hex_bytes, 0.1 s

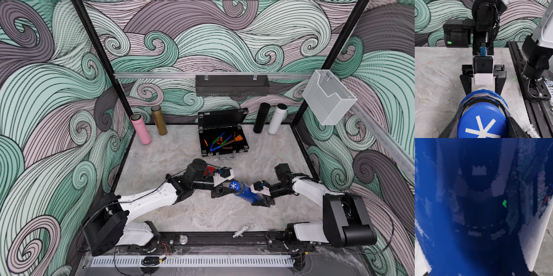R 215 800 308, -79 61 -3, -4 -1 100, 65. L 102 662 304, 95 30 3, 3 0 -100, 45. Camera 876, 0 76 65, 100 1 0

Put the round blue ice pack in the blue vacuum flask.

8008008008008008007FB8008008008008008009D0
